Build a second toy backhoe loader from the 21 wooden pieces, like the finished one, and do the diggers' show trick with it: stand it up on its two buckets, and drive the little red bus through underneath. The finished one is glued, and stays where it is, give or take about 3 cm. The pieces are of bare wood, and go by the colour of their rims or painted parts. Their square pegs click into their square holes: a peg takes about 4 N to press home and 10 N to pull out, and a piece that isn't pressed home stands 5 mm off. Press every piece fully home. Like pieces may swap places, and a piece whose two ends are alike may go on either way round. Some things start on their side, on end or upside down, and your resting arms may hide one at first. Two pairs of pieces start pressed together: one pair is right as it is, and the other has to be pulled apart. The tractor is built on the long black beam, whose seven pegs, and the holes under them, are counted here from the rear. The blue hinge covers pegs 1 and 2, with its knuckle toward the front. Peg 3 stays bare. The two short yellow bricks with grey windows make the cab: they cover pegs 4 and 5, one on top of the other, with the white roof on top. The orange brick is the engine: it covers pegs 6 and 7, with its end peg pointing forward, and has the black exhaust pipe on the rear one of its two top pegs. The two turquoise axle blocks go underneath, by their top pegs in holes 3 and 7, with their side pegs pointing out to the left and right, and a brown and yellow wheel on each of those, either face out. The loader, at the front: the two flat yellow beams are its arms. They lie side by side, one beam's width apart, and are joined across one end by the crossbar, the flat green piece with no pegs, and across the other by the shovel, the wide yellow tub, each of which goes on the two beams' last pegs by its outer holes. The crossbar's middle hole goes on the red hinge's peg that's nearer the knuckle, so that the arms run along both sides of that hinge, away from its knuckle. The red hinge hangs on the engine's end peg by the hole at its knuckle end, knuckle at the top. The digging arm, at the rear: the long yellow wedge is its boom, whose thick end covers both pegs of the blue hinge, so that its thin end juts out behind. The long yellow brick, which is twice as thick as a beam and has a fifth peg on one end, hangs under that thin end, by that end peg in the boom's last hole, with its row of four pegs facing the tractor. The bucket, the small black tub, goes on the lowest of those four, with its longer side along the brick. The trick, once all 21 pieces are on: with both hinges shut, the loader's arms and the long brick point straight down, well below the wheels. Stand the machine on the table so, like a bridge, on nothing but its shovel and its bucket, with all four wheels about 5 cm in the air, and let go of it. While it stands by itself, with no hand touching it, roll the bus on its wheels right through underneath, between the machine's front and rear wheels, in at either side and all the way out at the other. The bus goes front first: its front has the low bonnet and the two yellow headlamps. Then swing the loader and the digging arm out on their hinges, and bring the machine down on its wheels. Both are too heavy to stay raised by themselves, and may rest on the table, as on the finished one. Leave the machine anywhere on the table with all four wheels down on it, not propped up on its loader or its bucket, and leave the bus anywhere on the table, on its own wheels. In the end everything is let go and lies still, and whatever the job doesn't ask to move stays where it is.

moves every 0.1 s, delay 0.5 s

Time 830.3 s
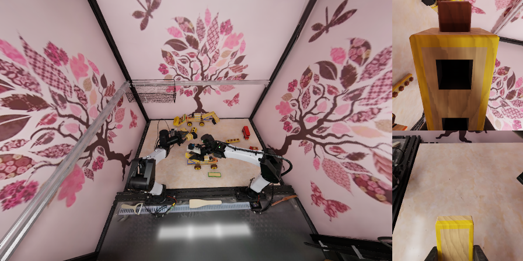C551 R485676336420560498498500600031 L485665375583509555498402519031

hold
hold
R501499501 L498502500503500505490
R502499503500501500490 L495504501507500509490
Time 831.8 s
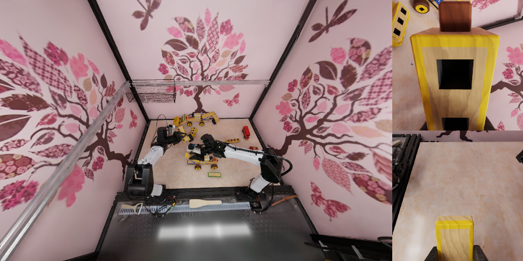C551 R485676336420560498497500600031 L477671374577533555550416481031

L482521447516542535490
L483521443514545530490
L484519441513547527490
L487517440511547521490
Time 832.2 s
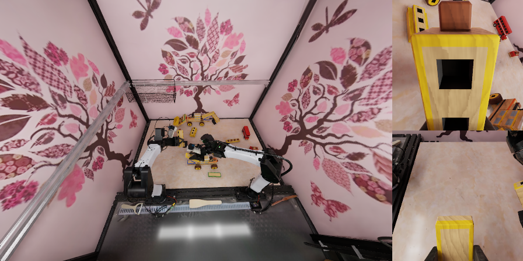C551 R485676336420560498497500600031 L471677367572552546570446453031

L489515439509547517490
L492512446506540512490
L494511451503534509490
L497512461500524505490
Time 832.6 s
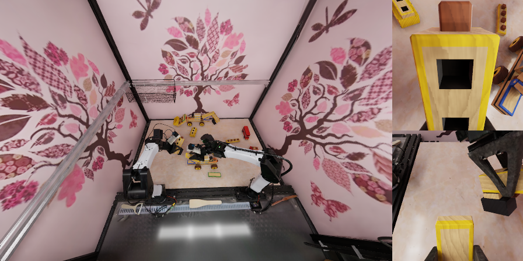C551 R485676336420560498497500600031 L465684354565571528554482418031

L499514467497517503490
L501515472494511501490
L502513476493507500490
L502511479492504499490
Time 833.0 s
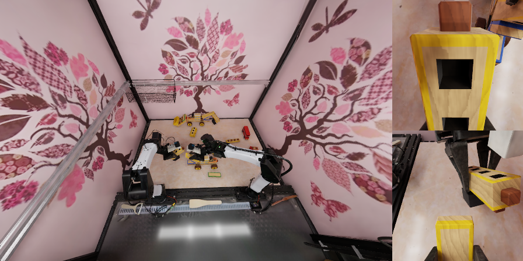C551 R485676336420560498497500600031 L461688343561578511518500402031

L503511481492502499490
L503511483492501499490
L503511483492501499490
L502510484491500499490
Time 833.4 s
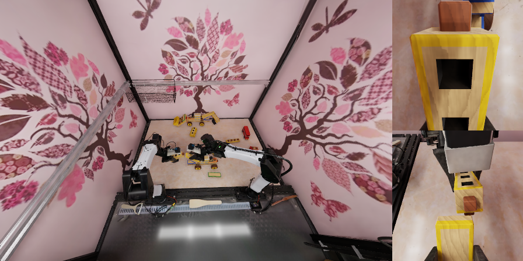C551 R485676336420560498497500600031 L461691340559580507504506400031

L502511484491500499490
L502509484491499499490
L502508483490499499490
L502506483490499499490
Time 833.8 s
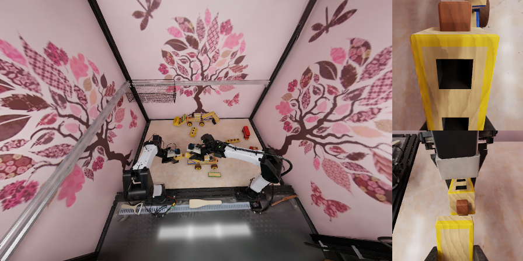C551 R485676336420560498497500600031 L461692339559580506502506400031

L502506483490499499490
L502506483490499499490
L502506483490499498490
L503505483490499498490
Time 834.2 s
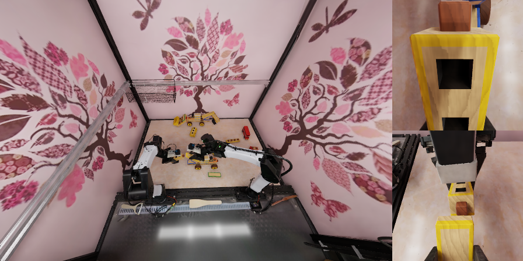C551 R485676336420560498497500600031 L461694339559581507502507400031

L503505482490500498490
L503505482490500498490
L503505482490499498490
L503505482490499498490
L503505482489499498490
L503505482489499498490
L503505482490499498490
L503505482490499498490
L503505482490499498490
L503505482490499498490
L503505482490499498490
L502504484490499498490
L502502487492499499490
L502501492494499499490
L502500494496500499490
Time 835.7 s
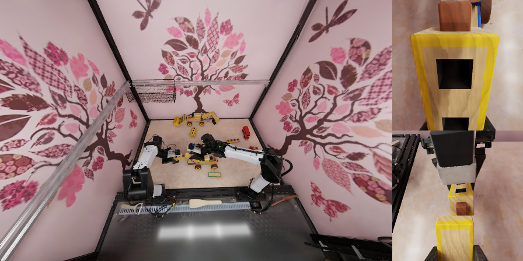C551 R486676336420560498498499600031 L461694339559581507501507400031

L502500495496500499490
L501500495496500499490
L501500496497500499490
L501499496
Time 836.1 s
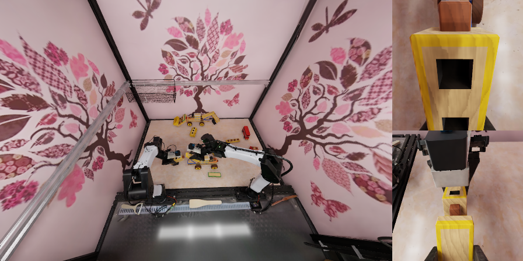C551 R486676336420560498498499600031 L461695336559581503502503400031

L501499496
L502499496
L502499496
L501499497
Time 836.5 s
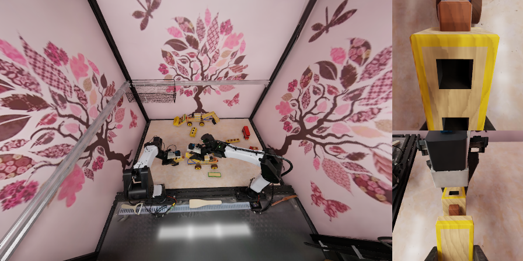C551 R486676336420560498498499600031 L461695336559581502502501400031

L505497497497500497490
L509496497496500496490
L512494498495500495490
L515492499496501494490
L515490500497500494490
L514487501498500494490
L512487502499499495490
L511486502499499496490
L509488502499499496490
L508488502500500496490
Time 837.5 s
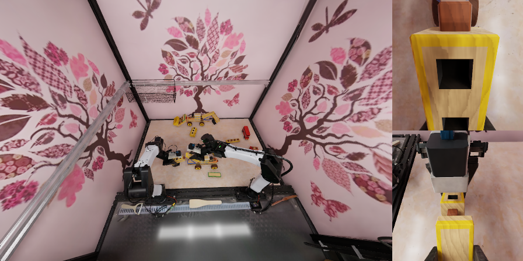C551 R486676336420560498498499600031 L463696335560580499501498400031

L507489502500500496490
L506490501500500496490
L506490501500500496490
L506490501500500496490
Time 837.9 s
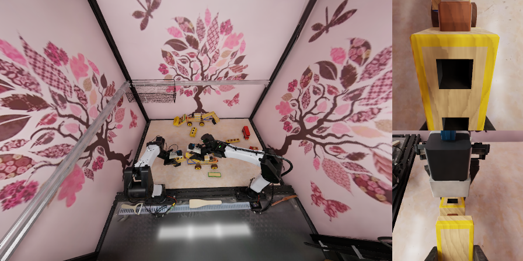C551 R486676336420560498498499600031 L465695335561579498501497400031

L506490501500500496490
L506490501500500496490
L505491501500500497490
L504494500
L503497500
L502499500
L501499500
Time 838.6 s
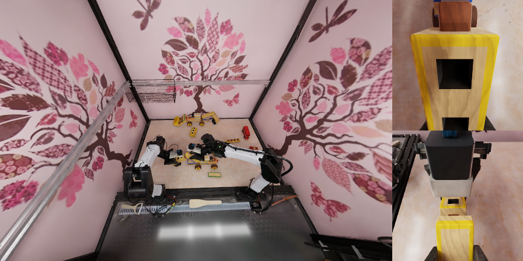C551 R486676336420560498498499600031 L465694335562579498501497400031

hold
hold
hold
hold
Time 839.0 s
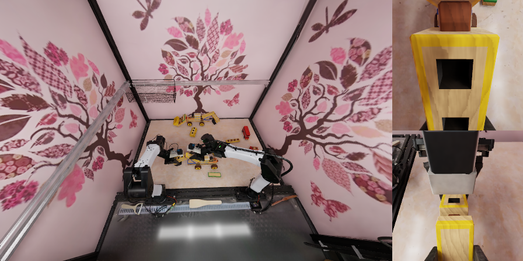C551 R486676336420560498498499600031 L466693336563577498501497400031

hold
hold
L499499501
L498499502501500501490
L498499501
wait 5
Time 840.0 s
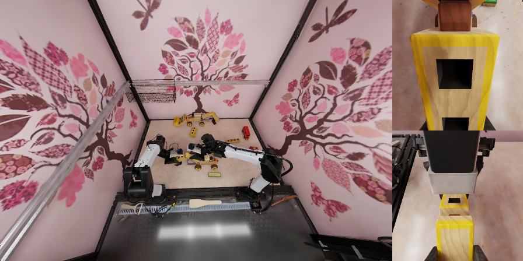C551 R486676336420560498498499600031 L466692336563577498501497400031

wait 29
L499501501
L498502502
L498502502
L499501502
L499502502
L499502502
L499502502
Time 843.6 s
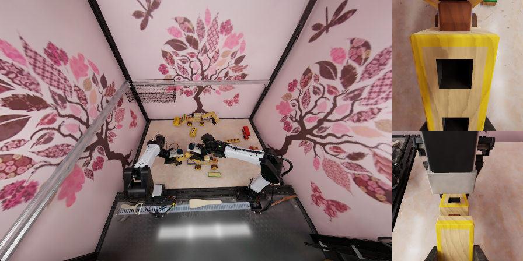C551 R486676336420560498498499600031 L466692336563578498500497400031

L499502502
L499502502
L499501502
hold
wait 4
